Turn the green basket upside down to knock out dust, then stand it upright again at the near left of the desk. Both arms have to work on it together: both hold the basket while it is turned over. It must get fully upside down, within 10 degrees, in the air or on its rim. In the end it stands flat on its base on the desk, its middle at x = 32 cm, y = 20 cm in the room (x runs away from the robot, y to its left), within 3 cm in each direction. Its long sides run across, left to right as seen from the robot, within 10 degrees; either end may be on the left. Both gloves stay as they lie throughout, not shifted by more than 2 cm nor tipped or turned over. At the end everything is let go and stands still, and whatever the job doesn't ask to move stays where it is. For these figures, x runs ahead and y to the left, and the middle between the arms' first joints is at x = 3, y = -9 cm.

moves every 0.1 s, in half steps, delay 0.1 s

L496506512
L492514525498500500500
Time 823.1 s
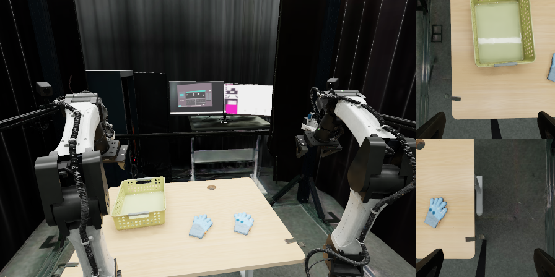C517 R596576439492588547599502513094 L422577413496589546599499512094

L483528550496498497490
L474538571494498497490
L465548594496496497485
L461550610498496498490
L457548621500494498485
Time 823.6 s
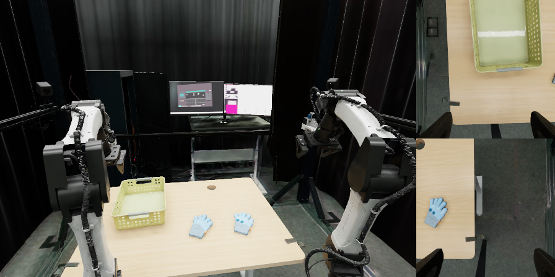C517 R596576439492588547599502513094 L418588425499593538599496513075

L454546629502494500490
L456552631502494500485
L456558629500494500490
L458564625498494498485
L461570620496494497490
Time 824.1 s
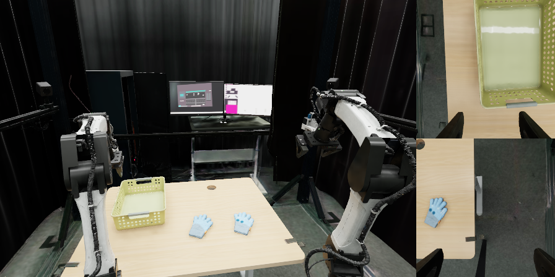C517 R596576439492588547599502513094 L410601446501594533599494516054

L467576606494494497494
L473580593492494497500
L483576566492496497500
L490572545492496497500
L497554522492496497500
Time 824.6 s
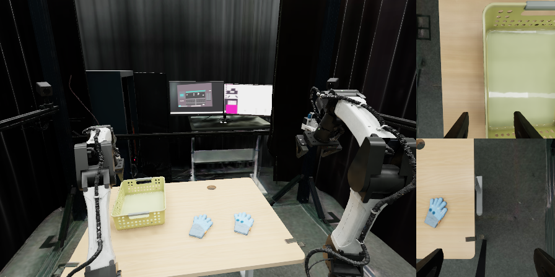C517 R596576439492588547599502513094 L403620466503596528598492519046

L498536518
L498518516
L500508514
L501510508
L503510505
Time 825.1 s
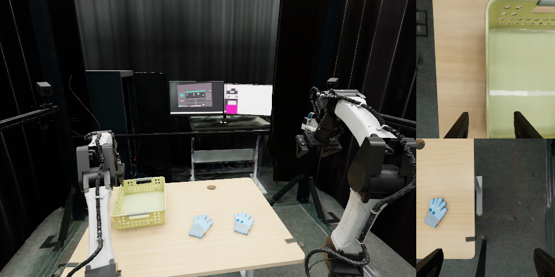C517 R596576439492588547599502513094 L402624467503596527598492520046

L503510505
L503512505
L504512503
L502510502
L500508500
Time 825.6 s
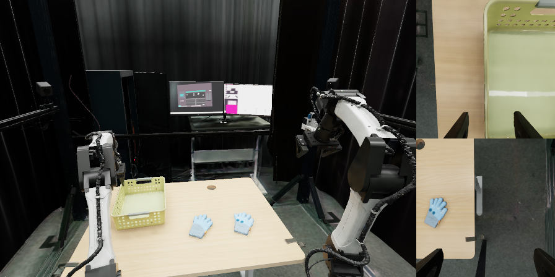C517 R596576439492588547599502513094 L403624468503596527598492520046

L498506500
hold
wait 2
L500512500
L500526498
L501550496
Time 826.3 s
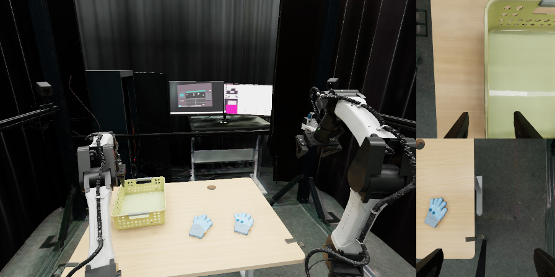C517 R596576439492588547599502513094 L402627468503596527598492520046

L501562494
L498554500
L495540507508500503500
L494520511512500504488
L494510511512502504488
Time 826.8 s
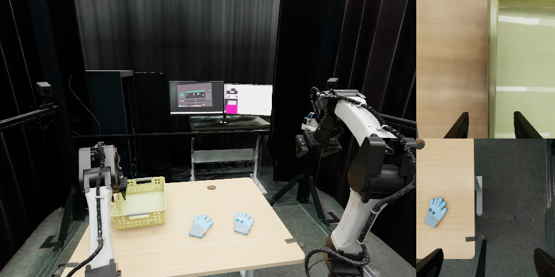C517 R596576439492588547599502513094 L403641466504597523597491521043

L495500507508502503494
L497488506508502503500
L497484504506500501500
L498484500
L501484496
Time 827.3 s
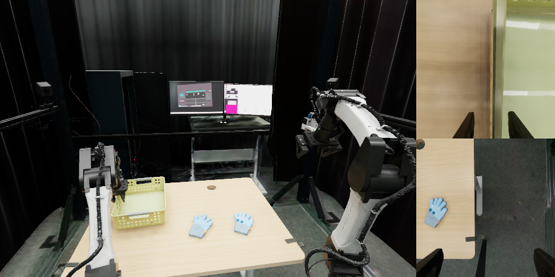C517 R596576439492588547599502513094 L403644468503597526598492520034

L501484496
L499486496
L499484496
L498484498
L500480502
L500480502
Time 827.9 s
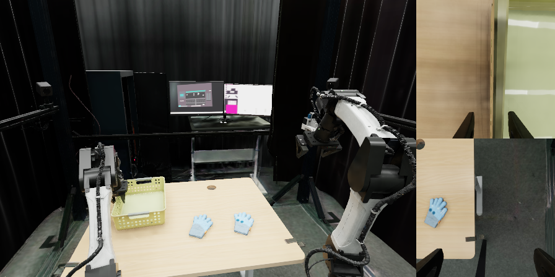C517 R596576439492588547599502513094 L403644467503597525598491520034

L499482504
L500490502
hold
hold
hold
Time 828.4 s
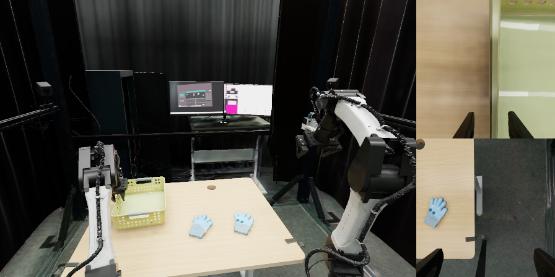C517 R596576439492588547599502513094 L403642467503596527598492520034

L500502500500500500465
L500502500500500500465
L500502500500500500487
hold
hold
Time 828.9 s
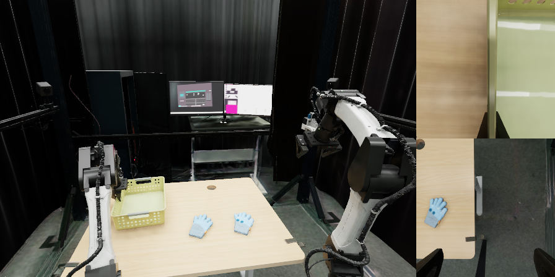C517 R596576439492588547599502513094 L403642467502596527598492520003

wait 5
R484502498500496500500 L500496500
R466504495502492500500 L500488500
R433508489502484500500 L500478500
R411508486506478499500 L500466500
R386504480512472500500 L502454500
R373500480516472500500 L502440500
R363502483516470500500 L504436503
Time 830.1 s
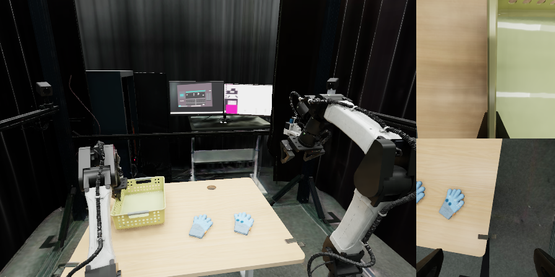C517 R574581435481589543594503535094 L403639467502596526598492520003

R356506488518470500500 L506438499500502500497
R352510492518470500500 L511444495500504500497
R349514495516468502500 L513448494500506500497
R346518503516468502491 L521454493500508500497
R342524504516466502490 L527450494502512500497
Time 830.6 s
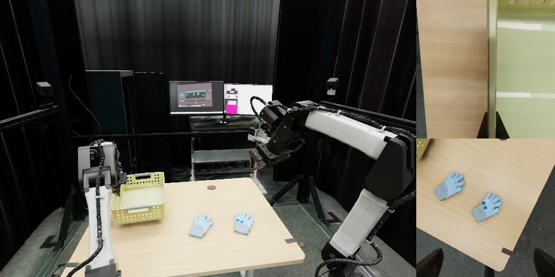C517 R542584428468586539578500562090 L403635467503597525598492520003

R338522504516464502485 L535448495504514501497
R334518503518460504490 L539450493504514501497
R330512505519456507485 L546458488504514501497
R326504504523452511489 L549472481500514500497
R322504502523448511485 L554484477500512500497
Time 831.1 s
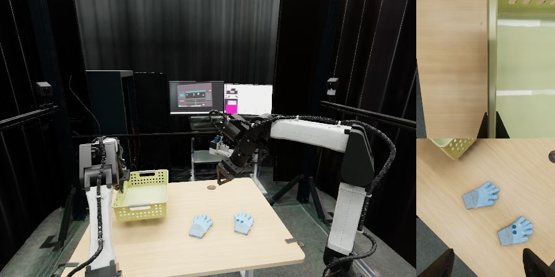C517 R511594425460586531557497582066 L409630465504597526599492515003

R318508499520444513490 L553486481502510500497
R317516497519438511485 L553486483504508501497
R317524493517434510490 L550480489508506501497
R328530490515432510494 L539478493508502501497
R340536490513432510500 L533480496508500501497
